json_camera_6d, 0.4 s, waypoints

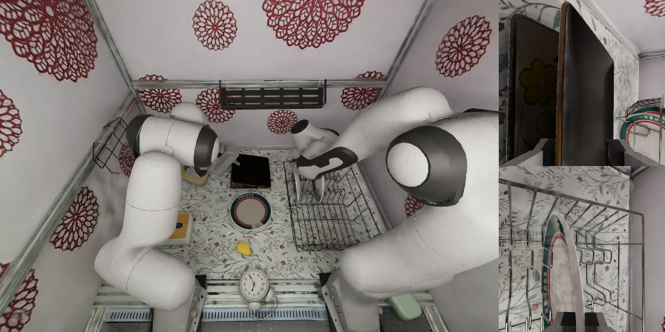R 315 19 912, 50 56 66, 87 -33 -38, 4. L -74 2 1079, 81 37 45, 58 -53 -62, 32. Camera 897, -1 -64 -76
{"right": {"position": [0.315, 0.019, 0.912], "rotation": [-0.003, -0.764, 0.645, 0.865, -0.325, -0.381], "gripper": 0.004}, "left": {"position": [-0.074, 0.002, 1.079], "rotation": [-0.007, -0.761, 0.649, 0.581, -0.531, -0.617], "gripper": 0.032}}

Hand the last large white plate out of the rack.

{"right": {"position": [0.293, -0.005, 0.868], "rotation": [-0.001, -0.760, 0.649, 0.783, -0.405, -0.472], "gripper": 0.000}, "left": {"position": [-0.074, 0.003, 1.079], "rotation": [-0.008, -0.759, 0.651, 0.582, -0.533, -0.615], "gripper": 0.077}}
